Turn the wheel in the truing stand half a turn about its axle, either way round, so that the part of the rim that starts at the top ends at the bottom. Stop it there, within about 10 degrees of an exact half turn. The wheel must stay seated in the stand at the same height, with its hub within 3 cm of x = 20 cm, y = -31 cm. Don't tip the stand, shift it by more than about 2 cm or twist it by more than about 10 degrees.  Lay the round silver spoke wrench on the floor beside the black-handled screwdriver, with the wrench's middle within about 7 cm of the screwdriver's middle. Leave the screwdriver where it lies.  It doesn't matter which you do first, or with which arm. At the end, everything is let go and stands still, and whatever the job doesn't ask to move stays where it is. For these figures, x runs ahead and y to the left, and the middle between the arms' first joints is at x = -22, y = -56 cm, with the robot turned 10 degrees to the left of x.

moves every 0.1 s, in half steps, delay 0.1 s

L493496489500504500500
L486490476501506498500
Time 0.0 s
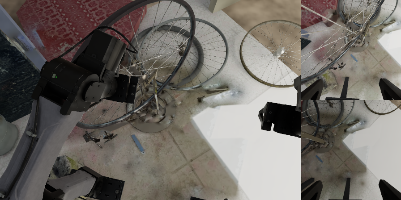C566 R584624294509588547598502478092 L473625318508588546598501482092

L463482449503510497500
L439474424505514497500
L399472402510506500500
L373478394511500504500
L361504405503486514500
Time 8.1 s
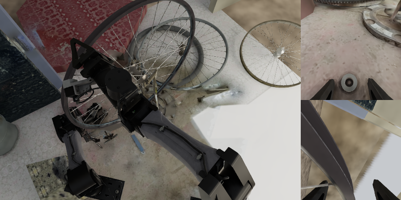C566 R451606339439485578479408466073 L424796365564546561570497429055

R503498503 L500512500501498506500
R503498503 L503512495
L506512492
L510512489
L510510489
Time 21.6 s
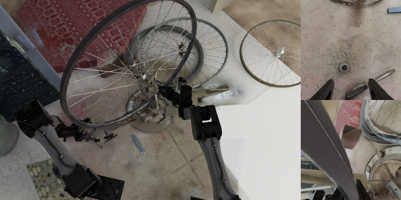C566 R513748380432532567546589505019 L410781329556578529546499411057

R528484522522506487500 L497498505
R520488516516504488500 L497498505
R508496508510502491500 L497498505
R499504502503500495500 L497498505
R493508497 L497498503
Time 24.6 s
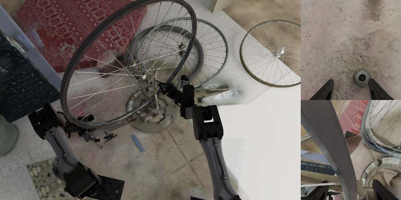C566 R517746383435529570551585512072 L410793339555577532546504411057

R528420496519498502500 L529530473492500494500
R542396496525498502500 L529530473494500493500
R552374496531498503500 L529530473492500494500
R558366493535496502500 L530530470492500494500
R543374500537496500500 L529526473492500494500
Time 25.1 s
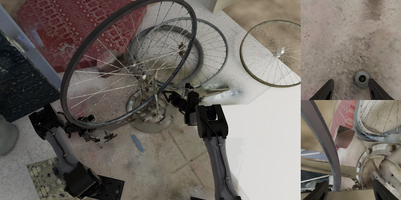C566 R525749371436534569551586504072 L411795338556577531546502411057

R530386507535494500500 L519516483
R511428510525494500500 L505504495
R498464509513496501500 L497498503
R497464515513498501500 L497498503
R497464515513498501500 L497498503
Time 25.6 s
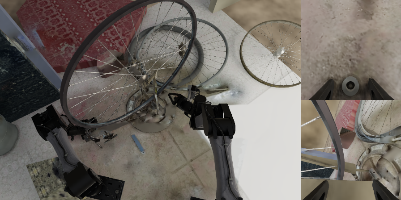C566 R529747367437532570551586507072 L414797335558576529546499411057

R497464515513498501500
R497464515513498501500
R497464515513498501500
R497466515511498502500
R497470513508498500500
R496474511506498501500
R496476511506498501500
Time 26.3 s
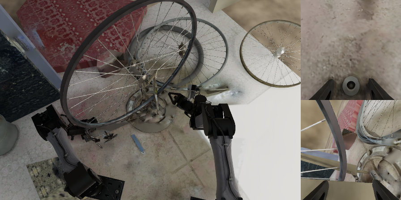C566 R529745368436530571551585509072 L414797335558576529546499411057

R498478511
R498480511
R498480511
R500482510
R499488506
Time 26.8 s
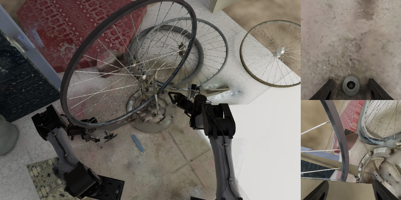C566 R529744369436529571551585511072 L414797335558576529546499411057

R500496502
hold
R502504500
R500504498
R500504498
R500504498
R502504500
R501504498
R500504498
R500504498
R500504498
R500504500 L498500500500500502495
R500504498 L498500500500500502495
R500504500 L498500500500500502492
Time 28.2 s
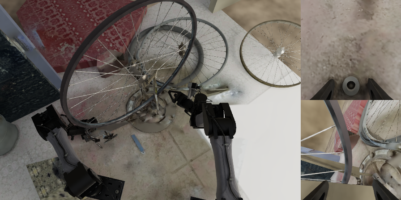C566 R529742370436528571551585512072 L414797335558576529546499411054

R500504500 L498500500500500502492
R500504500 L498500500500500502492
R502504500 L500500500500500500492
L498500500500500500492
R500504498 L498500500500500502492
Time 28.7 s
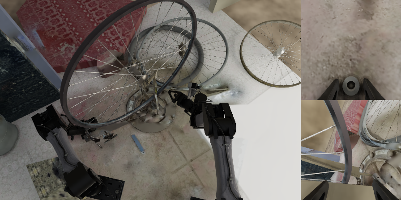C566 R529742370436528571551585512072 L414797335558576529546499411039

L500500500500500500492
L500500500500500500492
L498500500500500502492
L498500500500500502492
L498500500500500502492
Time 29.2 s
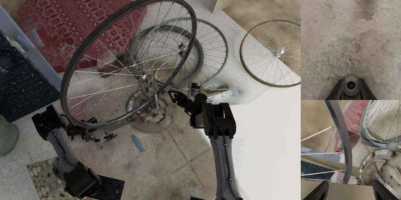C566 R529742370436528571551585512072 L414797335558576529546499411026

L498500500500500502495
L498500500500500502495
L484480512507500504506
L469462524512502509500
L473452517511502510500
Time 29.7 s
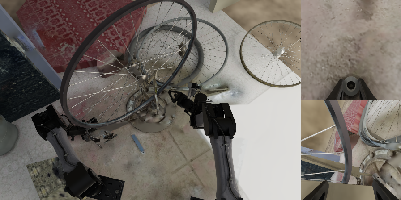C566 R529742370436528571551585512072 L415797334558576529546499411025

L473444517513502511500
L473450515513502511500
L474462512512502509500
L490492500505502503500
L507512484498500499500
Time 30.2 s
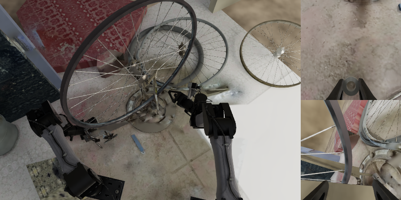C566 R529742370436528571551585512072 L415790333557577530546500411025

L507512488
L506512488
L506512488
L506512488
L506512488
L506512488
L506510488
L506510488
L506510490
L504508493
L499504496
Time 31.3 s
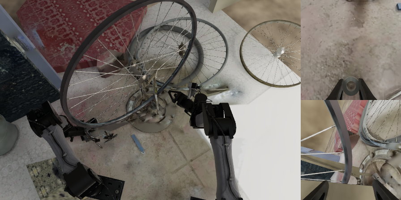C566 R529742370436528571551585512072 L416791332557577529546499411025

L494500501
L493498504
L495498505
L497498505
L497498505
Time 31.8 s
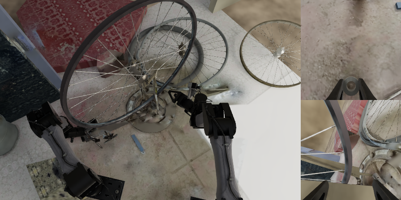C566 R529742370436528571551585512072 L416791331557577529546499411025

L497498505
L499498504
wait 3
L503502495
L504506491
L509516484
L511524475
L512530473
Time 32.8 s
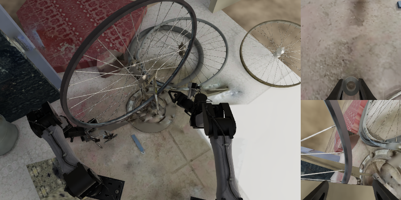C566 R529742370436528571551585512072 L416792331557577529546500411025

L512532473
L508524482
L501518494
L496510501
L494506501
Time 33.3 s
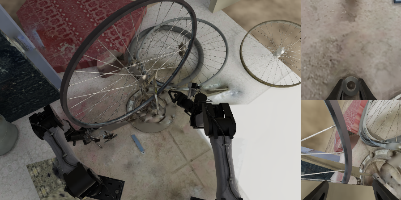C566 R529742370436528571551585512072 L418796328558577529546499411025

L498506499
L499506496
L499504496
L499504496
L499504496
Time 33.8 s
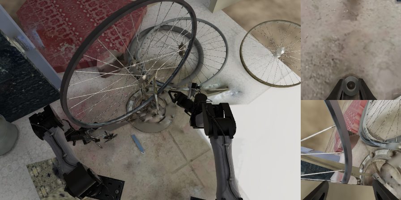C566 R529742370436528571551585512072 L417796328557577529546499411025

hold
hold
hold
hold
hold
L499498502502500500521
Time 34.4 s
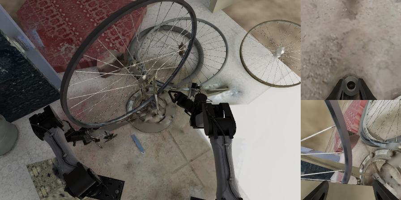C566 R529742370436528571551585512072 L417797327557577529546499411025

L500498502502500500521
L500498502500500500512
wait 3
L490478509502500500500
L479458515502502501500
L475440516
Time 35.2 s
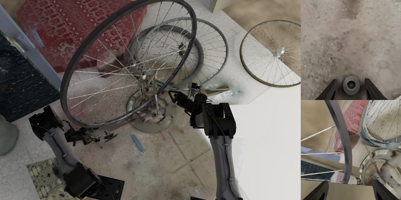C566 R529742370436528571551585512072 L417797327557577529546500411045

L472422519
L465404525
L465396525
L473412518
L482428510
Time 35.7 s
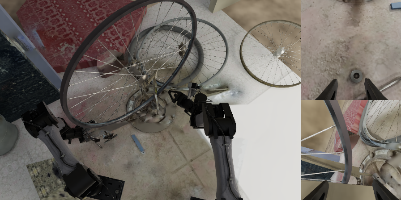C566 R529742370436528571551585512072 L413784330556577531545503411045

L498466499497500497500
L513492487492498494500
L512496489494498493500
L512494489495498495500
L510494491495498495500
L510494489495498495500
L510494491495500495500
L510494491495500495500
L508494492495500495500
L508494492495500495500
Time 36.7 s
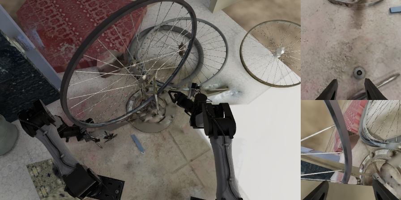C566 R529742370436528571551585512072 L413782330556577531545502411045

L507496494495500495500
L505496497
hold
hold
L497498505
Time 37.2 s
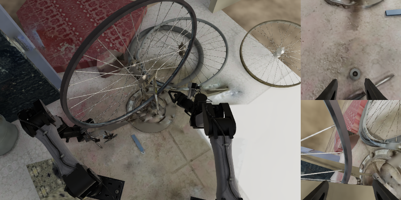C566 R529742370436528571551585512072 L414782328558576528545499411045

L497498505
L497498505
L495498505
L495498505
L495498505
L495498505
L495498505
L497498505
L497500505
L497500505
L497500503
hold
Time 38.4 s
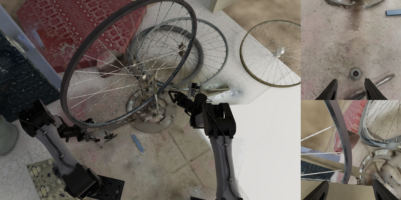C566 R529742370436528571551585512072 L413782329558576529545499411045

hold
hold
hold
hold
hold
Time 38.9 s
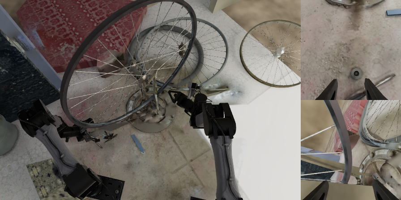C566 R529742370436528571551585512072 L413782329558576529545499411045

hold
hold
hold
hold
hold
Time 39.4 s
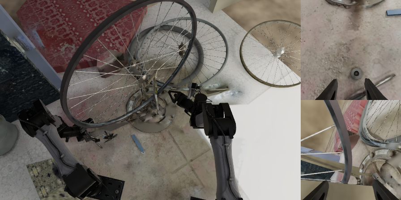C566 R529742370436528571551585512072 L413782329558576529545499411045

hold
hold
hold
hold
hold
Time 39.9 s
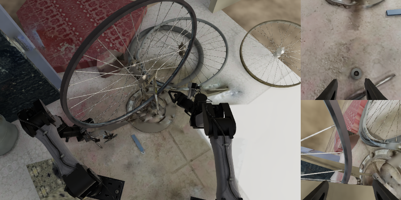C566 R529742370436528571551585512072 L413782329558576529545499411045

done
